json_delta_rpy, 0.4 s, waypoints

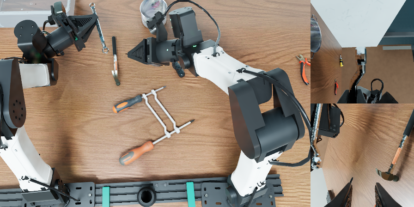R 380 37 145, 17 88 -45, 31 -48 -82, 25. L 475 149 184, 61 -80 0, 0 1 100, 8. Camera -19 -32 841, 34 1 -94, -1 -100 -2

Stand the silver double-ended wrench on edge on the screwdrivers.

{"right": {"position": {"x": 66.3, "y": 46.7, "z": 42.6}, "rotation": {"roll": 29.9, "pitch": 17.9, "yaw": 3.3}, "grip": 0.26}, "left": {"position": {"x": 0.0, "y": 0.0, "z": -0.1}, "grip": 0.00}}
